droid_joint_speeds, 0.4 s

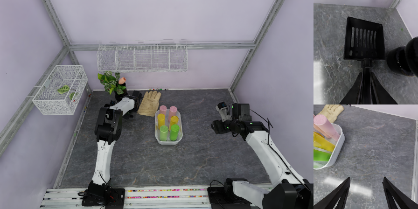R joints -1 66 54 -42 -8 -13, 306 -284 184, 59 14 -80, 26 -97 1, 64. L joints -16 134 103 -49 -40 -91, 492 287 41, 30 60 -74, 95 -24 18, 17. Camera -124 51 872, 64 -1 -77, -1 -100 0

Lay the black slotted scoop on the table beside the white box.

[0.00, 0.00, 0.00, 0.00, 0.00, 0.00, 0.29, 0.00, 0.01, 0.03, -0.02, 0.01, 0.00, 1.00]
